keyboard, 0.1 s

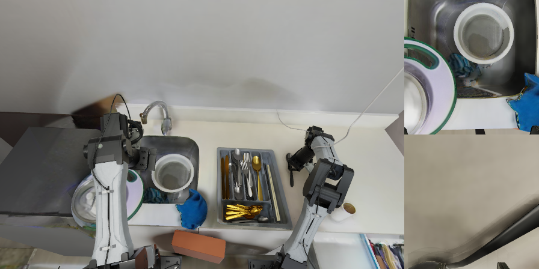R 469 843 487, -5 100 8, -76 1 -65, 40. L -193 584 350, 2 90 43, 100 -1 -3, 92. Camera 877, 2 78 63, 100 -3 0

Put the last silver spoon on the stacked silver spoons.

R> a1 f2
